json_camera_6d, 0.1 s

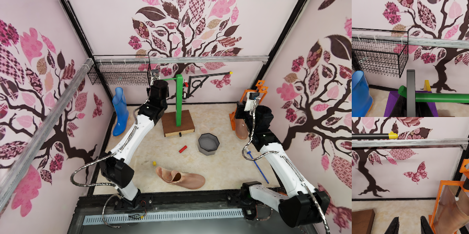R 348 -75 753, -2 -69 72, 100 -1 1, 24. L -104 -174 742, -21 -67 71, 98 -17 13, 18. Camera 911, 0 -64 -77
{"right": {"position": [0.348, -0.075, 0.753], "rotation": [0.002, -0.720, -0.694, 1.000, -0.010, 0.013], "gripper": 0.024}, "left": {"position": [-0.104, -0.174, 0.742], "rotation": [-0.036, -0.722, -0.691, 0.976, -0.173, 0.130], "gripper": 0.018}}

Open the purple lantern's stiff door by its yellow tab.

{"right": {"position": [0.348, -0.075, 0.753], "rotation": [0.003, -0.719, -0.695, 1.000, -0.010, 0.013], "gripper": 0.024}, "left": {"position": [-0.112, -0.169, 0.744], "rotation": [-0.026, -0.741, -0.671, 0.978, -0.156, 0.135], "gripper": 0.000}}
